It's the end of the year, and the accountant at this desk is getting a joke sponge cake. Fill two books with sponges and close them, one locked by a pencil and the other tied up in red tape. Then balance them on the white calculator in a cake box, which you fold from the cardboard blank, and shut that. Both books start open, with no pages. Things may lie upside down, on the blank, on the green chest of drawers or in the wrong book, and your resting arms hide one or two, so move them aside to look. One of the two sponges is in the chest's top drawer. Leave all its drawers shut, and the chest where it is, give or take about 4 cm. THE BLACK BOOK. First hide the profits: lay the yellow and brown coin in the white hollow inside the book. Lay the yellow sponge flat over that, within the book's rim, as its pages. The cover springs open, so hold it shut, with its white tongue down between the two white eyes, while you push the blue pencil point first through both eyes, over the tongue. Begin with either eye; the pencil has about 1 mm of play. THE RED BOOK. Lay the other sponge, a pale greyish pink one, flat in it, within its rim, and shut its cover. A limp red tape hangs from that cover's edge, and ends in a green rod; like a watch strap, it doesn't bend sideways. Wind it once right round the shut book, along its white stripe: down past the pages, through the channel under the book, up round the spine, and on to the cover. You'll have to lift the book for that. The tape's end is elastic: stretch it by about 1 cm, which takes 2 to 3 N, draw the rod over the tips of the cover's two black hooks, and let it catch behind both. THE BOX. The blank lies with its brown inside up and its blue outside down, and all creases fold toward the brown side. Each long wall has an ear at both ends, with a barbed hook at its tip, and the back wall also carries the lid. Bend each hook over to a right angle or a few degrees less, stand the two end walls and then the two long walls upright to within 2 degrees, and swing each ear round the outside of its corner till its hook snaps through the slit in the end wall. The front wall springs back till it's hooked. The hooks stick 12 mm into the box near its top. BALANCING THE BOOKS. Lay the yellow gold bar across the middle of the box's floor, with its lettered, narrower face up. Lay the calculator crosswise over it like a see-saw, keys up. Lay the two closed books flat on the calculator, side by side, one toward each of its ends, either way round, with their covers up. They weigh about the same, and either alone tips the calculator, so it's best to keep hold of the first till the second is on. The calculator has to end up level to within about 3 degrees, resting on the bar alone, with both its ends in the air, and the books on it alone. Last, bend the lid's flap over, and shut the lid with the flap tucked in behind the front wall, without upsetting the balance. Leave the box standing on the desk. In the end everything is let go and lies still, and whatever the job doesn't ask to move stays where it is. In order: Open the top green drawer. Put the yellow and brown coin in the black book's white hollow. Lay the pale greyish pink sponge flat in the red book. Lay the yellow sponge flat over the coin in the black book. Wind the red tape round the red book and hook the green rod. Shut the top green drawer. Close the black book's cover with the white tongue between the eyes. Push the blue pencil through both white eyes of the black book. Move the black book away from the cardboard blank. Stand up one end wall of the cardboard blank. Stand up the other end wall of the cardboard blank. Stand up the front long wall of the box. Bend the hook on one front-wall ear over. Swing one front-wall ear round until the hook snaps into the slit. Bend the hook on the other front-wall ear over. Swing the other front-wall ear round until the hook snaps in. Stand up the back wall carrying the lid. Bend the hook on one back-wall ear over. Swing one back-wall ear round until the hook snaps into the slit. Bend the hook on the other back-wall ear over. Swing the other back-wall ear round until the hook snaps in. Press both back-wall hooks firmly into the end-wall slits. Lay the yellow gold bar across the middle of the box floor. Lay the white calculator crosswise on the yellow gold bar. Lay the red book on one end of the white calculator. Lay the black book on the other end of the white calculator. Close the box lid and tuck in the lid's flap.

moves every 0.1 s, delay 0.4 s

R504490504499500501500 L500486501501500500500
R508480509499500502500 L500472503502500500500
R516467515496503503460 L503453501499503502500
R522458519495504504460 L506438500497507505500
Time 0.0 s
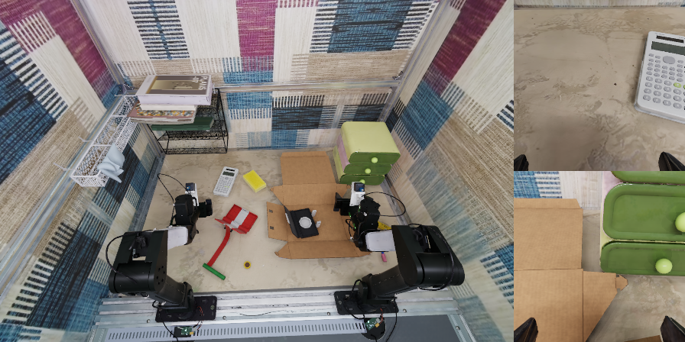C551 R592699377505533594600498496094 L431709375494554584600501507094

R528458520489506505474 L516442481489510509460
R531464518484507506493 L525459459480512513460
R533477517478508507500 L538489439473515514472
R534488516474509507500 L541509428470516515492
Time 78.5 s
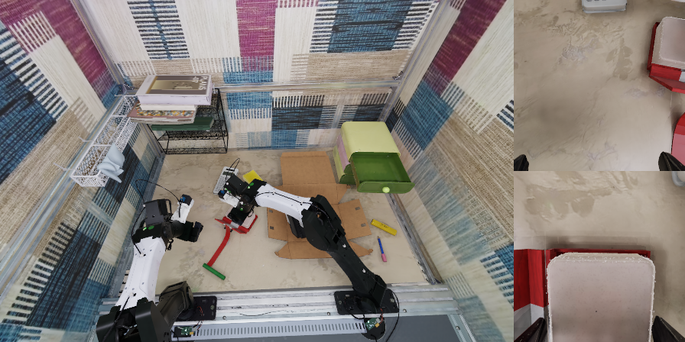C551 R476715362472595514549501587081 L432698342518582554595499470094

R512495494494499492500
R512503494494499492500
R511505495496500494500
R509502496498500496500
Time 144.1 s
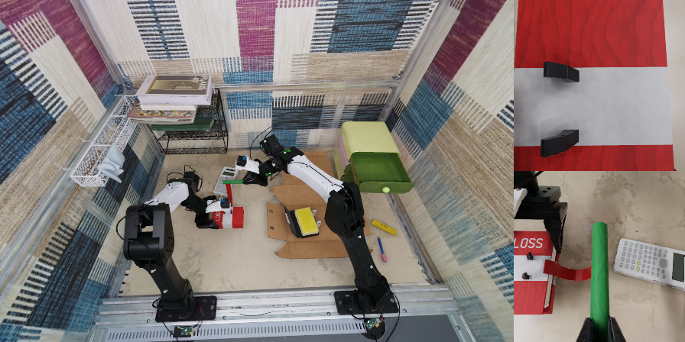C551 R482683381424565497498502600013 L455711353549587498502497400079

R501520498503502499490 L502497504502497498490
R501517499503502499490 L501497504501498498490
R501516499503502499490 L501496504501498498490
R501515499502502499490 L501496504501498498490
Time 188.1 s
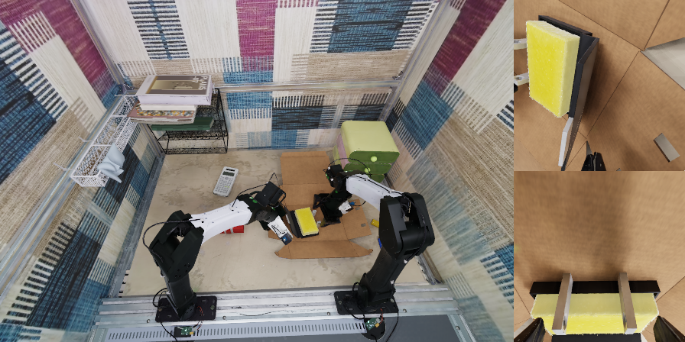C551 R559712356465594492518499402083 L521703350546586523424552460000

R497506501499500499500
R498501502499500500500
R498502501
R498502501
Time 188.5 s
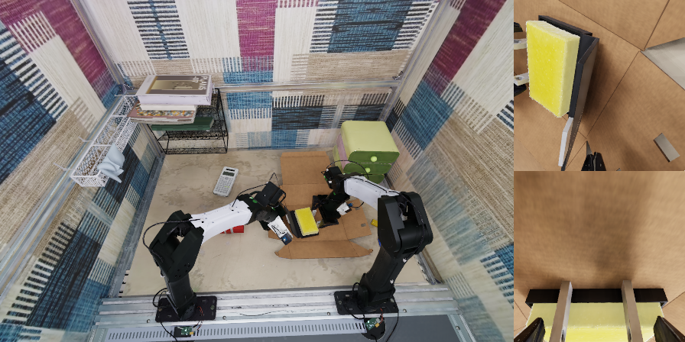C551 R559714356465594493518499402083 L521703350546586523424552460000

R498502501
R498502501
R498502501
R498502501
R498502501
R498501500
R499501499
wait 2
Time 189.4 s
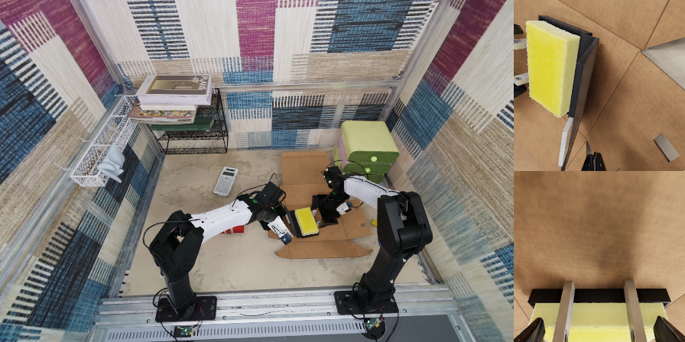C551 R558714356465594493518500402084 L521703350546586523424552460000

R500500500500499500460
R500500500500500500460
R500500500500500500460
R500501500500500500460
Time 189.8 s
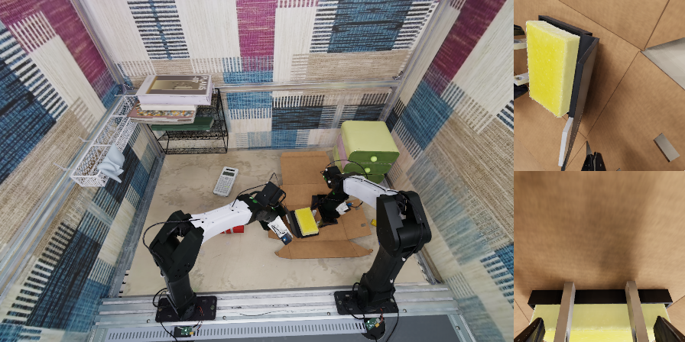C551 R558714357465594493518499402084 L521703350546586523424552460000

R500500500500499500460
R500501500500499500460
hold
hold
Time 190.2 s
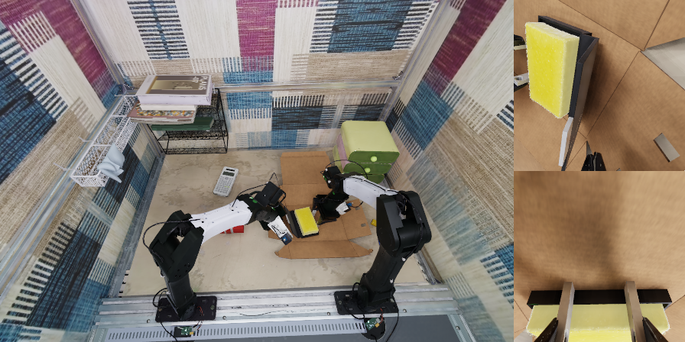C551 R558714356466594493518499402059 L521703350546586523424552460000

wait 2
R501500503500501500490 L504504505500502499500
R501499507499502500490 L506508509500504499500
R502500509499503500490 L508510512500504498500
R504500509499504500490 L507508512500504497500
R505501508499505500490 L507505511501504497500
R504502508499505500490 L508504510501505497500
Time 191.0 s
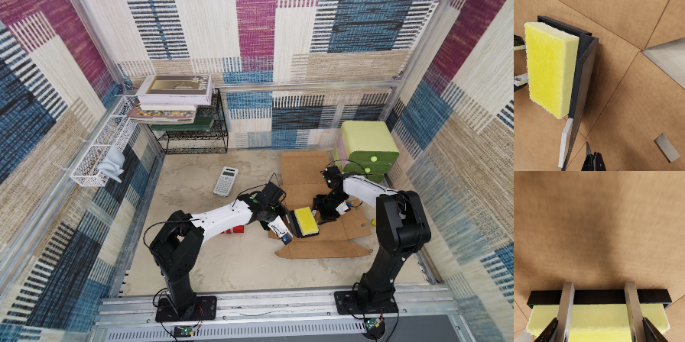C551 R558714357466594492518499402059 L521704351546586523424551461000

R504502507499505500490 L513509508501505496500
R504502504499504500490 L516515507500504496500
R504501501500502500490 L519520501500503495500
R504500500501501500490 L522520497500502493500
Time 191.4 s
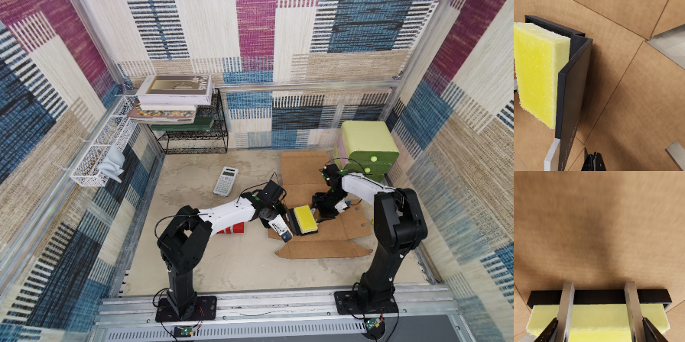C551 R558714359465593492518498402059 L522708354546586522423551462000

R504500500 L523497497504501487500
R504500500 L524477496506501482500
R504500500 L522467496506501482500
R504500500 L526461500508501479500
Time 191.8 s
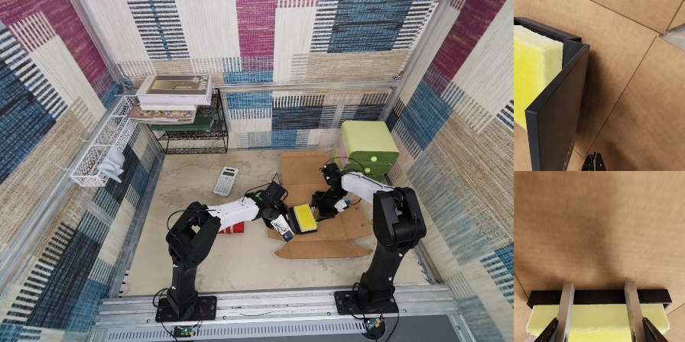C551 R557714360465593492517498401059 L525713357547586521423552464000

R503500500 L531460502509501477500
R502500499 L533481499507501480500
R501500498 L534497498505502482500
R501500498 L538502498505502482500
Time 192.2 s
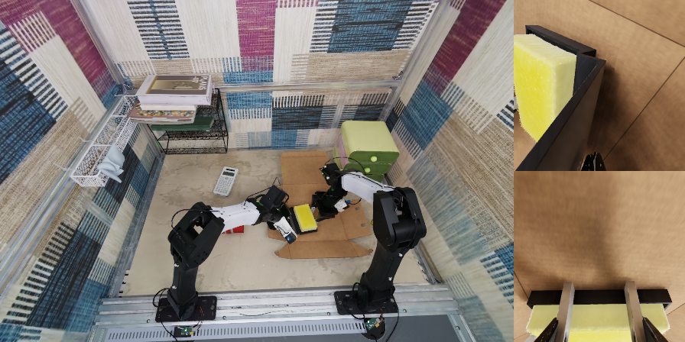C551 R558714360465593492516498401059 L530713357555580524428560466000

R501500498 L538506499504502483500
R501500498 L528505497502502487500
R501500498 L523507496502502489500
L520507495502502490500
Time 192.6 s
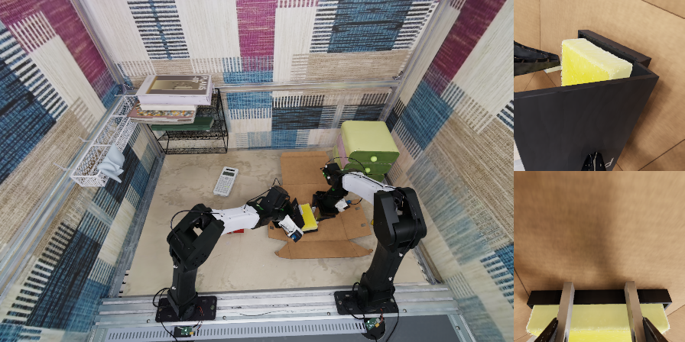C551 R558714361465593493516498401059 L537709359566568531438573470000

L519509495502502491500
L514509494500502493500
L509507493499501495500
L505504492499501497500
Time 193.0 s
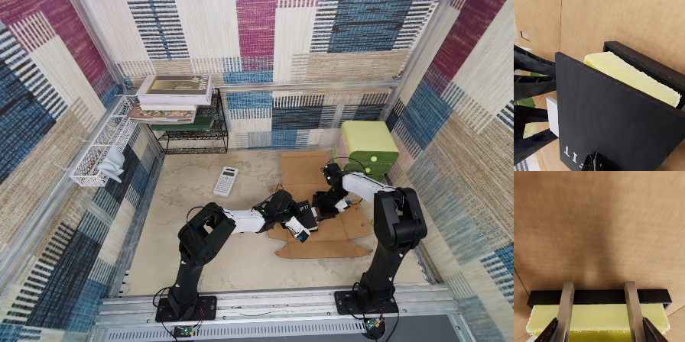C551 R558714360465593493516499401059 L545711360573559533447581474000

L503501493
L501500494499501499500
L501498496
L500496497500501499500
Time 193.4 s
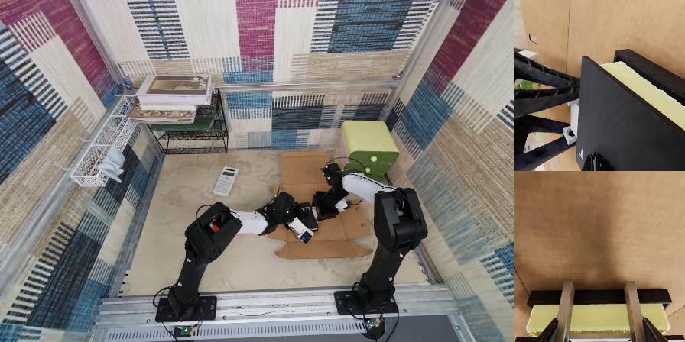C551 R558714360464593494516499401059 L549712361577554535451584476000

L500493498501500498500
L500491498
L500492498
L500492498
L500492498
L500492498
L500492498
L500492498
L500493498
L500494499
L501496499
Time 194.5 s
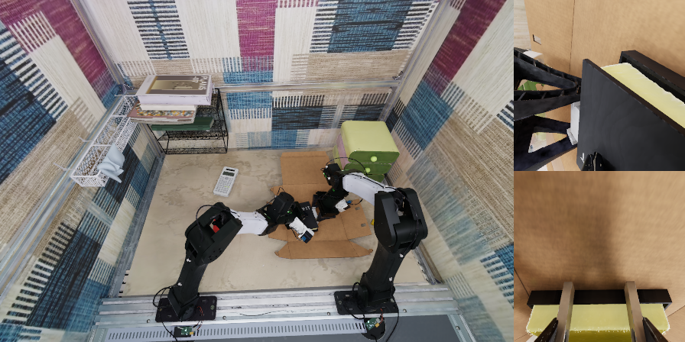C551 R558714360464593494515499401059 L549711361577553535452585477000

L501498499
hold
hold
hold
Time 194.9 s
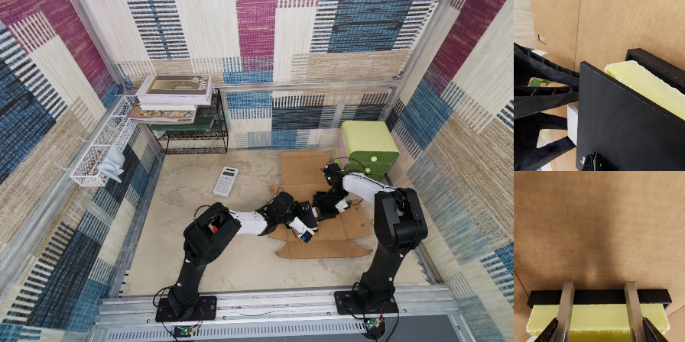C551 R558714360465593494515499401059 L549710361578552535453585478000

hold
hold
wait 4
R499500500500500500514
R499500500500500500514
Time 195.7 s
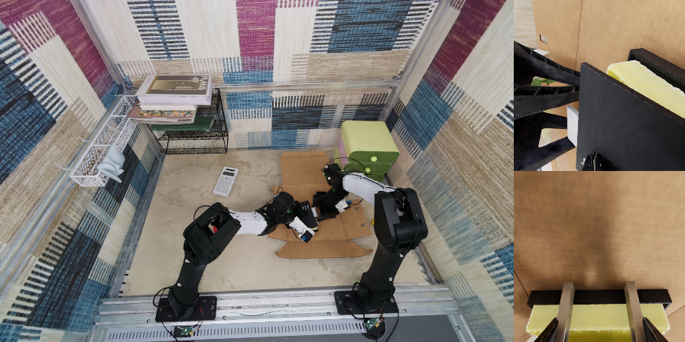C551 R558714360465593494515499401059 L549709361578552535453586477000

R500500500500500500513
R499499504
R498499506
R498499506
R507487508504500501500
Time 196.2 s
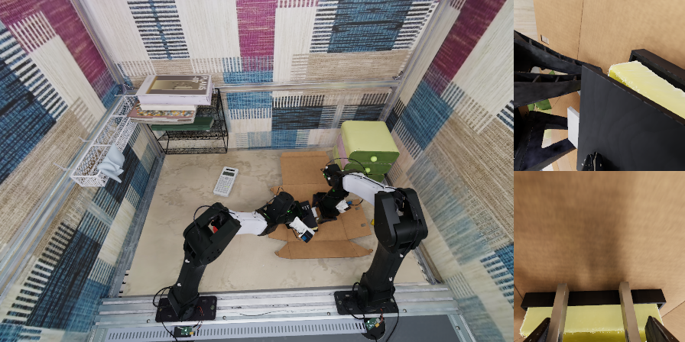C551 R559715359465593492515497401071 L549709361578552535454586478000

R515475511505500501500
R514474511505500501500
R516470514506498502500 L499502500
R517470514506497502500 L499502500
R512478512506497502500 L500513499
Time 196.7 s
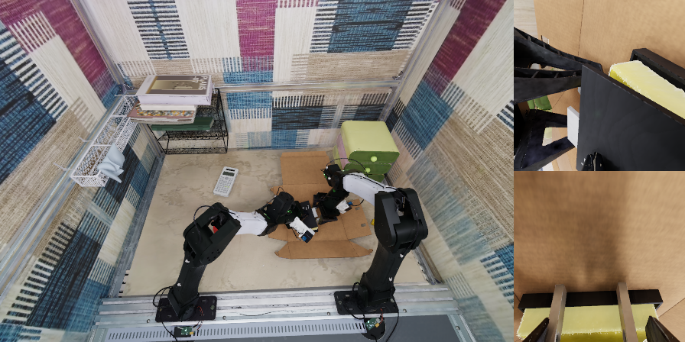C551 R560714358466594491515496401071 L550709361578551535454586478000

R505484511506497502500 L501523498499500500500
R499490509505497502500 L501525498
R495496510505497501500 L502530498
R494501512505498501500 L502533497497500501500
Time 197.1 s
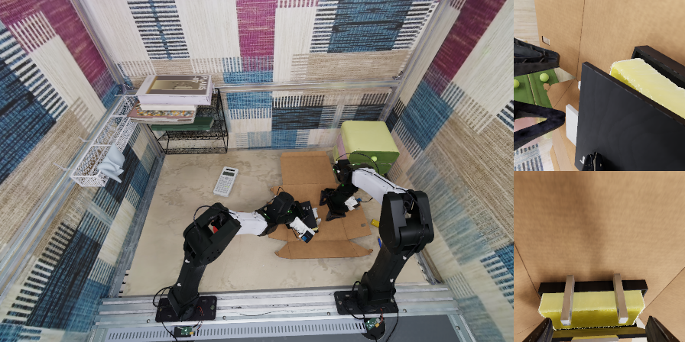C551 R567707359466594491513496401071 L550709361578551535454586478000

R495501513505498501500 L503535496497500500500
R495501513505498501500 L503536496497500500500
R495501513505498501500 L501533496497501501500
R495500513505498501500 L499529496497501502500
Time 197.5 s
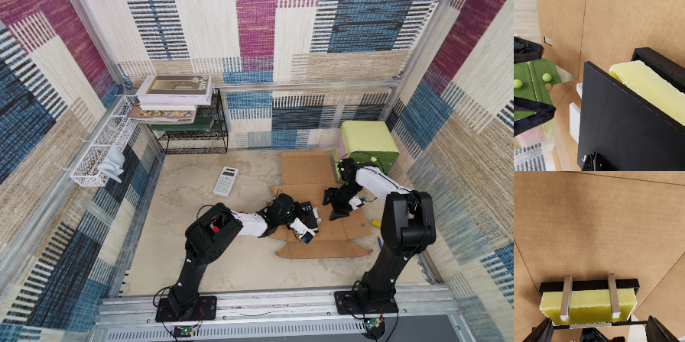C551 R569706359466593490513494401071 L550710361580548536456588479000

R495500513505498501500 L497527495496501504500
R495500513505499501500 L497524496496501504500
R496500513505499501500 L498521497497500504500
R496500513505499501500 L498518498497500503500
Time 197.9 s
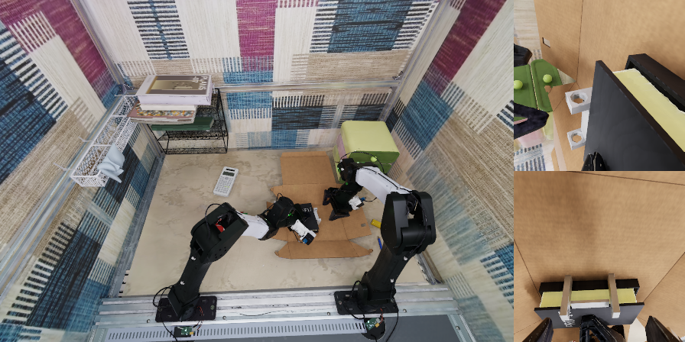C551 R569706359466593490513494401071 L552713361581545537460589481000

R496500513505499501500 L498515499498500503500
R496500513505499501500 L499513500498500503500
R496500512505499501500 L499511501498500503500
R496500512505499501500 L499511501498500503500
R496500512505499501500 L499511500498500503500
R496500512504499501500 L499511501498500503500
R497500511504499501500 L499511500498500503500
R497500510504499501500 L499511501498500503500
R497500510504499501500 L499511501498500503500
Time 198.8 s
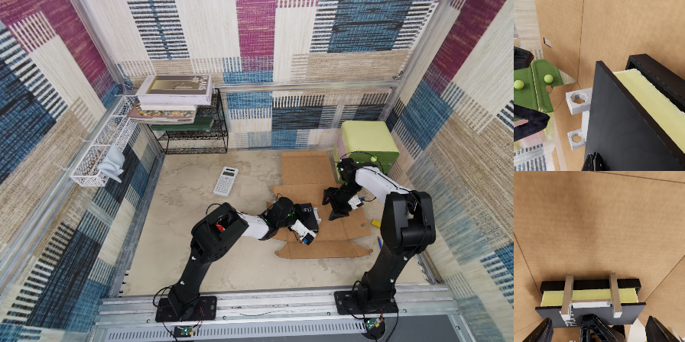C551 R568706359466593491513495401071 L552713361582544537460590481000

R497500509503499501500 L499511501498500503500
R497500509503499501500 L499511501499500503500
R497500508503499501500 L499511500498500503500
R497500508503499501500 L499511500498500503500
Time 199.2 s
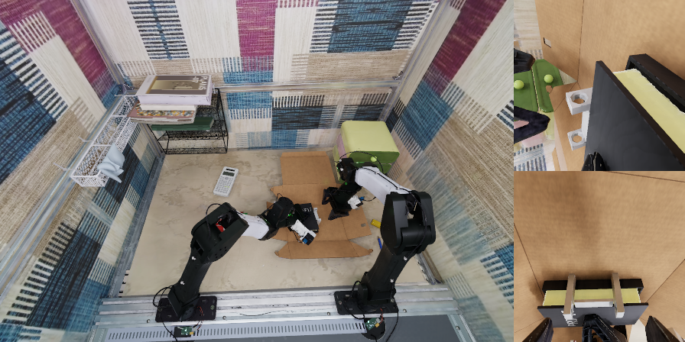C551 R568706359466594492514496401071 L552713361582544537460590481000

R497500508503499501500 L499511501499500503500
R497500508503499501500 L499511501499500503500
R497500508503499501500 L499511501498500503500
R498500507 L499511500498500503500
R498500506 L499511501498500503500
R499501504 L499511501499500503500
R500501503 L499511500499500503500
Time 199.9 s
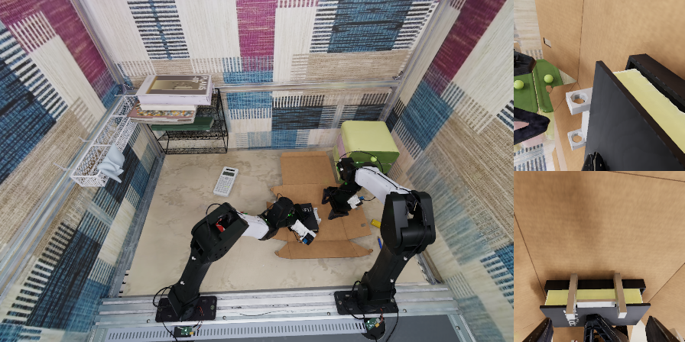C551 R568706360466594492514497401071 L552713361582544537460590481000

R500501502 L499510501499500503500
L499511501498500503500
L499511500498500503500
L499511501499500503500
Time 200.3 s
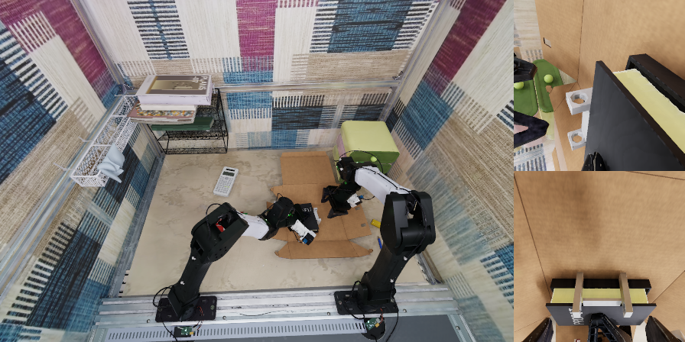C551 R568706361465594494514499401071 L552713361582544537460590481000

L499511501498500503500
L499511500498500503500
L499511500499500503500
L499511501499500503500
L499511501499500503500
R508500492 L499511501
R516499483 L499511501499500503500
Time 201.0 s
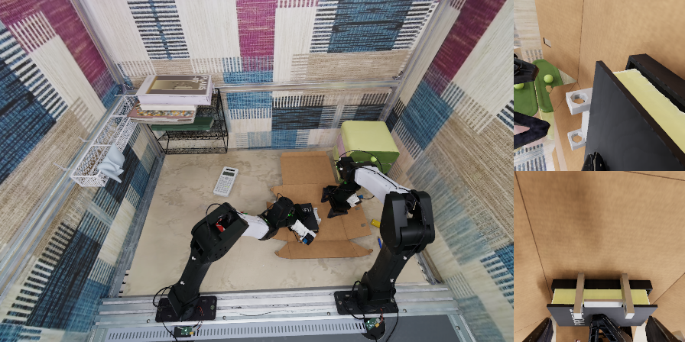C551 R568706362465594494515499401071 L552713361582544537460590481000

R529500470501493498500 L499511501499500503500
R539498461503487495500 L499510500
R543494457507476494469 L499510500
R544495455509468492469 L499510500
R545497452509462492483 L498510500
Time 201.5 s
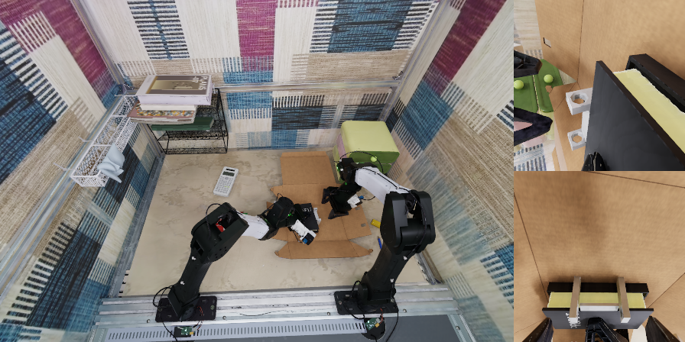C551 R569707360465594493516498401071 L552713361581544537460590481000

R545499451508459491500 L498510500
R545499451507457491500 L498510500
R544499452506456491500 L498510500
R544499452505455492500 L498510500
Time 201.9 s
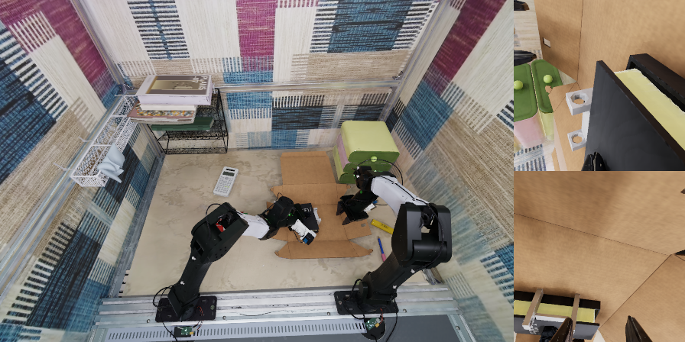C551 R582706349471595494534504406041 L552713361581545537459589481000

R543499451504454492500 L498510499
R543501452503454491500 L498510499
R543502454503453491500 L497510499
R538505462502457491500 L497510499
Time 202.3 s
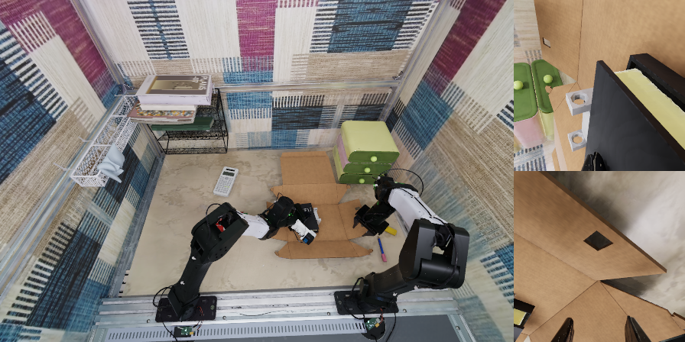C551 R597706337481598494566508426041 L552713361581545537459589481000

R533509470502461492500 L497510498
R522511481502469493500 L497510498
R514512487501476495500 L497510498
R507507494502484496500 L497510499
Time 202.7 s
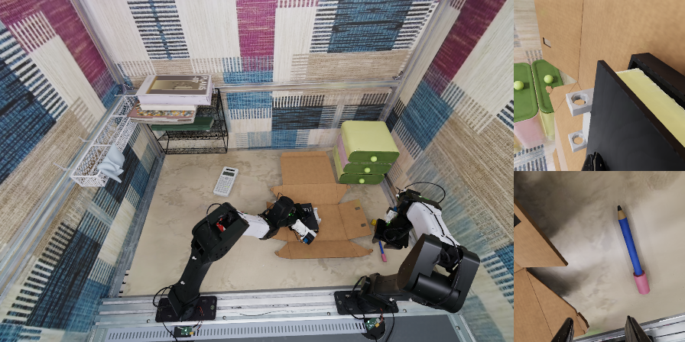C551 R611706324491599493590505457041 L553713361581544537460590482000

R504504496502491497500 L497510499
R500500499502496499500 L497509498
R497499499501499501500 L497509498498500502500
R496499498 L497510498498500502500
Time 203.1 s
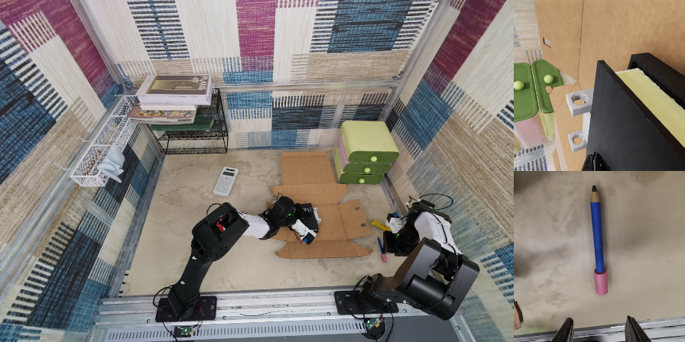C551 R618709318498600492599501484041 L553713361582544537460590482000

R497499498 L497510498498500502500
R497499497 L497509498498500502500
R498499497 L496509498498500502500
R498499497 L496510498498500502500
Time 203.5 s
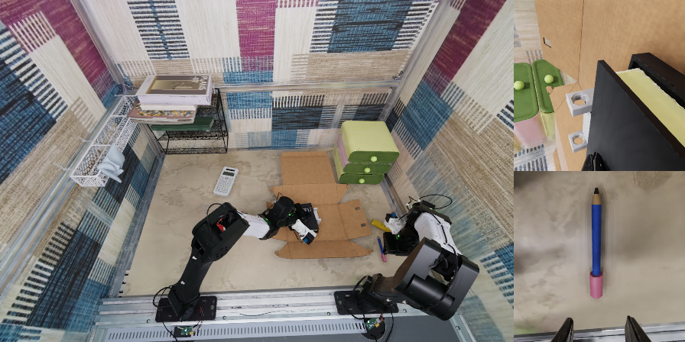C551 R618710318499600493599500489041 L553713361582544537460590482000

R498499497 L496509498498500502500
R497499498 L496510498498500502500
R497499498 L496510498498500502500
R497499498 L496510498498500502500
R497499497 L496510498497500503500
R498499498 L496510498497500503500
R498499498 L496509498497500503500
R497499498 L497509497497500503500
R497511496 L497509497497500503500
R496521495 L496509498497500503500
R496524495 L496509498497500503500
R498524497 L496510498497500503500
R501521501 L497509497497500503500
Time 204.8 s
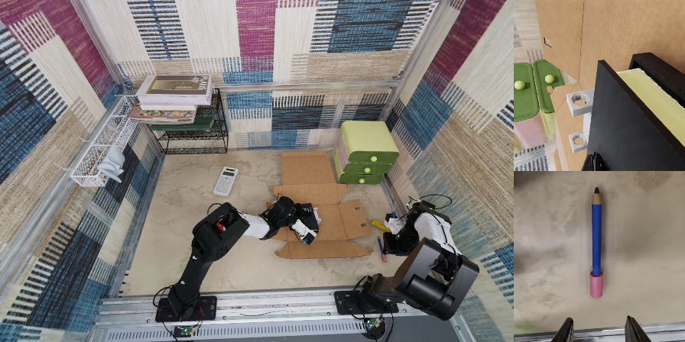C551 R618710318499600493599500490041 L553713362582544537460590482000

R501519500 L497509497497500503500
R500517500 L496509498497500502500
R500515500 L496509498497500503500
R500515499 L496509498497500503500
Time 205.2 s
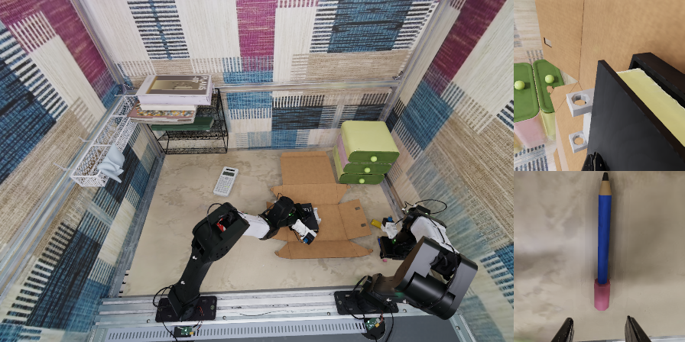C551 R617716316498600492599501490041 L553713362582544537460590482000

R499514499 L497509497497500503500
R499511498 L497509497497500502500
R499508499 L497509497497500503500
R499506498 L496509498497500503500
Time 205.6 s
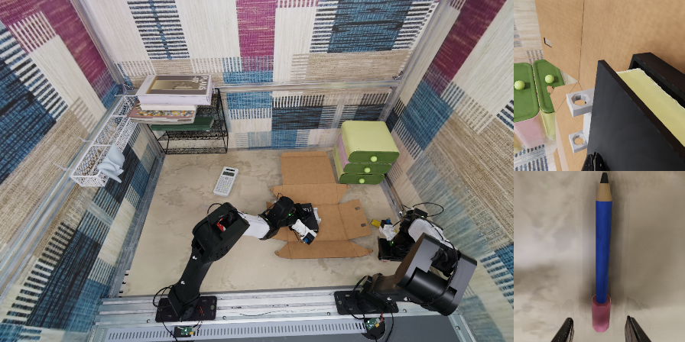C551 R617720316499600493599500490041 L553713362582544537460590482000

R499503499 L496509498497500503500
R499501499 L496509498497500503500
R498501499 L497510497497500503500
R498501499 L497509497497500503500
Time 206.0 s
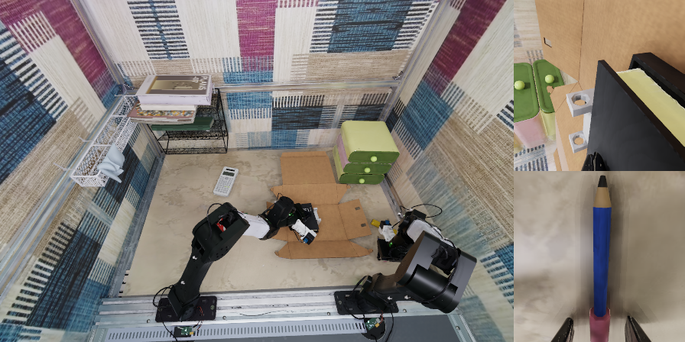C551 R618722317499600494599500490041 L553713362582544537460590482000

R498501499 L497509497498500502500
R499501499 L496509498498500502500
R499501499 L496509498498500502500
R498501499 L496509498498500502500
L497509497498500502500
L497509497498500502500
L497509497498500502500
L497509497498500502500
L497509497498500502500
L497509497498500502500
L496509497498500502500
R499500499500501501460 L496509497498500502500
R499500499500501500460 L497508497498500502500
R500500499500501500484 L497508497498500502500
R500500499500501500489 L497507498498500502500
R500500499500501500489 L497507498498500502500
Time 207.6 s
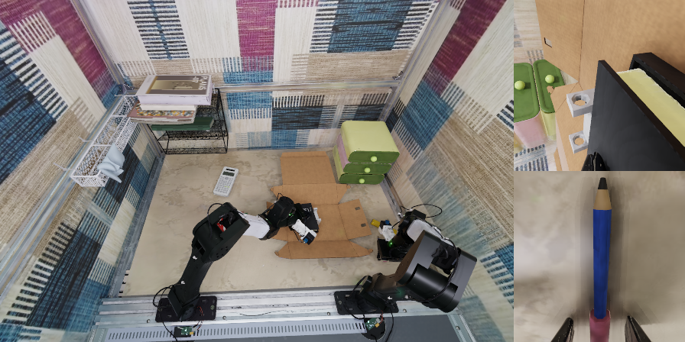C551 R617722317499600494599500490029 L553713362582543538460590482000

R500500499500501500489 L497507497498500502500
L497508497498500502500
L497507497498500502500
L497507498498500502500
L497508497498500502500
L497507497498500502500
L498507497498500502500
L497507497498500502500
L497507497498500502500
L497507498498500502500
L497507498498500502500
L497508497498500502500
L497507497498500502500
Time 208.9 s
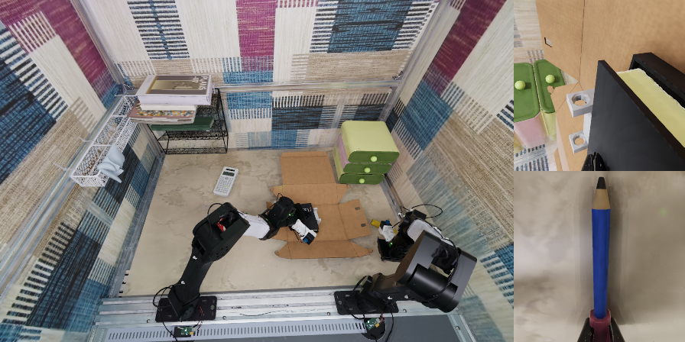C551 R617722317498600494599501489012 L553713362582543538460590482000

L497507497498500502500
R500489501 L497507497498500502500
R501477501 L497507497498500502500
R500459503501499500490 L497507497498500502500
R500445505502498500490 L497507498498500502500
R476446507502495503490 L497507498498500502500
R450454507500493507490 L497507497498500502500
R427475505497491510490 L498507497498500502500
R420489504496493510490 L498507497498500502500
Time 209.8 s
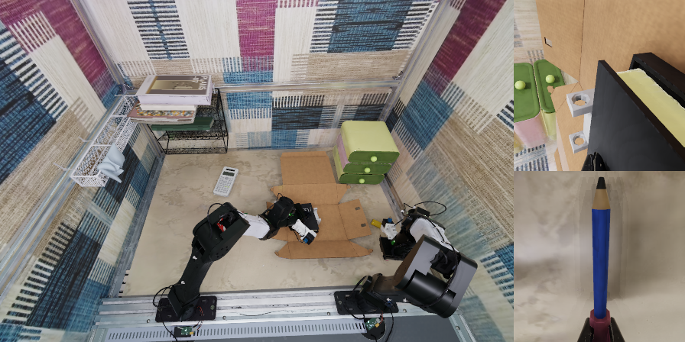C551 R618715317499600495599500488012 L553713362582543538460590482000

R421496512498496509490 L497516497497500503500
R423498521501498508490 L496525497497500504500
R424500522502500507490 L496524497497500504500
R424501525503500507490 L495524496496500504500
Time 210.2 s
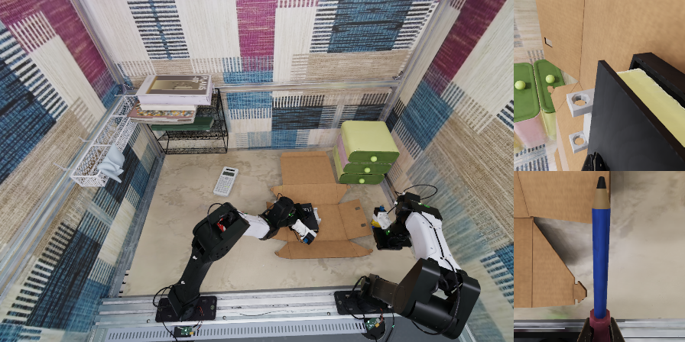C551 R603702321496600497600504501012 L553713362582543538460590482000

R436508524503501506490 L494518496496500505500
R447515521503502506490 L494512496496500505500
R468520515503504504490 L494512495496500505500
R483522511503504503490 L494512495496500505500
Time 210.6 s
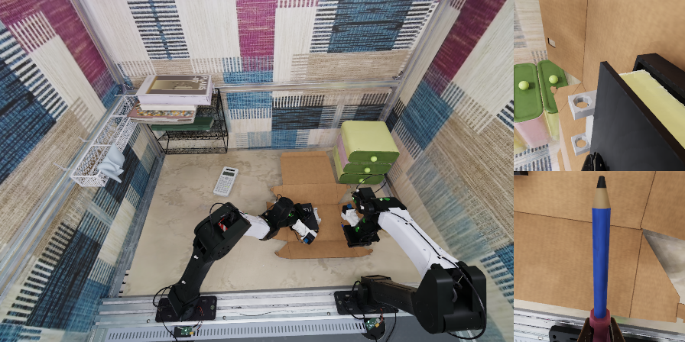C551 R578702323490599493598511514012 L554713362583541538462591484000

R492516507502503502490 L494512495496500505500
R495509508 L494512495496500505500
R496501510504500500490 L494512495496500505500
R499498511504499499490 L494512495496500505500
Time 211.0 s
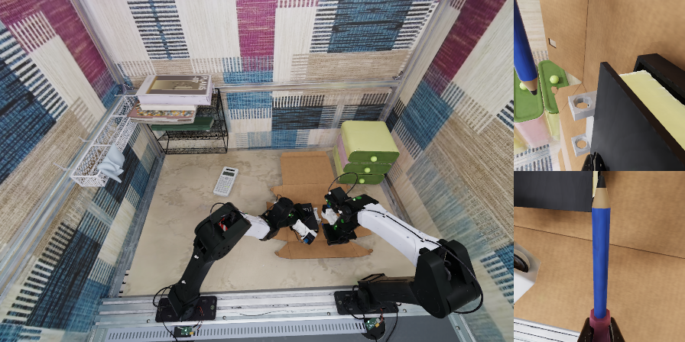C551 R564707326486599492598515515012 L554713362583540538463591484000

R500498509504499499490 L494512495496500505500
R499498509504499499490 L494512495496500505500
R499498509504499499490 L495512495496500505500
R499498509504499500490 L494512495496500505500
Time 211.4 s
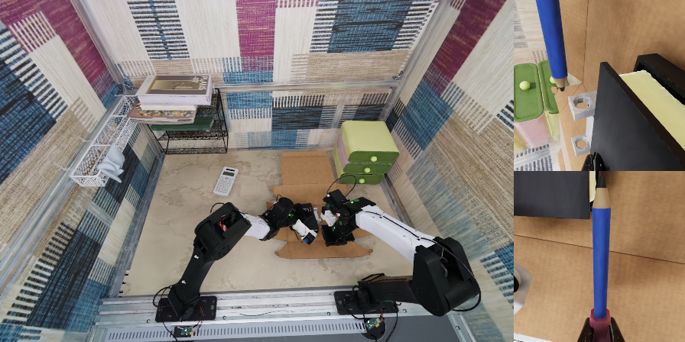C551 R563710326486599492598515512012 L554713362583540538463591484000

R499498509504499500490 L494512495496500505500
R498498509504499500490 L494512495496500505500
R498498509504498499490 L495512495496500505500
R498498509504498499490 L494512495496500505500
R499498509504499499490 L494512495496500505500
R499498509504499500490 L494512495496500505500
R499498509504499500490 L494512495496500505500
R498498509504499500490 L494512495496500505500
R498498509504498499490 L494512495496500505500
R498502508504499499490 L494512495496500505500
R498506507504501499490 L494512495496500505500
R498507507503501500490 L494512495496500505500
R499509505 L494512495496500505500
R498509506503500499490 L494512495496500505500
R498507506503500499490 L494512495496500505500
R498508506 L494512495496500505500
R498509505502501499490 L494512495496500505500
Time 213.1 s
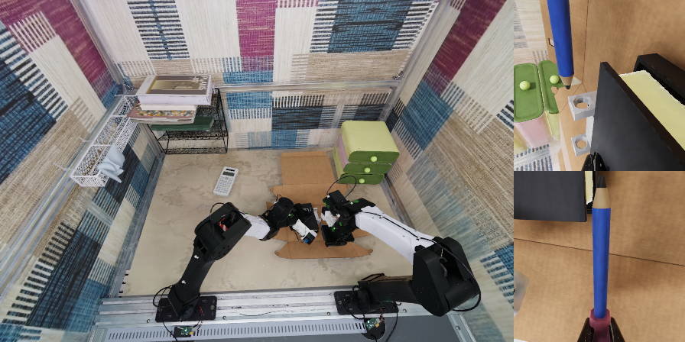C551 R563711326486599493598515511012 L554713362583540538463591484000

R498508505 L494512495496500505500
R498506505 L494512495496500505500
R498504506 L494512495496500505500
R498502506502498499490 L494512495496500505500
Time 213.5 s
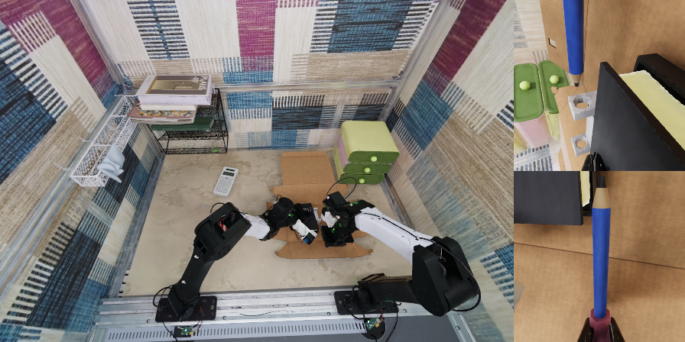C551 R563712326485599494598515510012 L554713362583540538463591484000

R498499506503497499490 L494512495496500505500
R498499506503498499490 L494512495496500505500
R498499506502498499490 L494512495496500505500
R498499506502498499490 L494512495496500505500
